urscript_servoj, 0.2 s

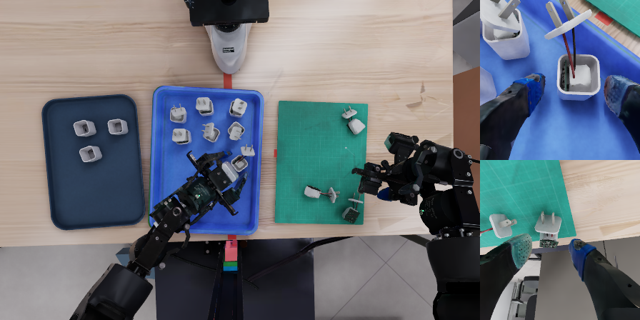R joints 31 48 -43 50 70 -9 -84, 199 -307 68, -35 14 -93, -30 -95 -4, 38. L joints -10 -16 45 58 -8 -18 -1, 270 -17 27, 46 -67 -59, -82 -58 1, 53. Camera 298 -14 724, -3 -2 -100, -4 -100 2
servoj([0.5459, 0.8319, -0.7449, 0.8749, 1.2235, -0.1556, -1.4736]) # right
rq_move(153) # right
servoj([-0.1663, -0.2876, 0.7911, 1.0197, -0.1400, -0.3207, -0.0160]) # left
rq_move(113) # left

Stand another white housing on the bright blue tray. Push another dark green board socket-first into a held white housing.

rq_move(152) # right
servoj([-0.1349, -0.3285, 0.7805, 1.1081, -0.1596, -0.3199, 0.0245]) # left
rq_move(111) # left
